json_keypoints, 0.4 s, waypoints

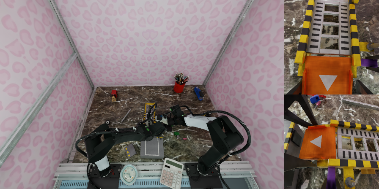R 266 -54 59, 4 76 -65, 100 -8 -3, 12. L 235 16 68, 54 -8 -84, -4 -100 7, 74. Camera -122 59 876, 65 1 -76, -1 -100 -2
{"right": {"points": [261.3, -145.3, 137.6, 250.1, -53.2, 59.9, 281.9, -55.7, 58.9]}, "left": {"points": [170.2, 25.7, 168.2, 232.8, -30.8, 70.7, 236.8, 63.1, 64.3]}}

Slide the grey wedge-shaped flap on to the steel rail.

{"right": {"points": [262.3, -145.6, 137.6, 252.7, -53.3, 60.0, 282.4, -55.5, 59.5]}, "left": {"points": [135.2, 142.0, 202.4, 167.1, 77.1, 95.7, 205.2, 163.3, 96.2]}}
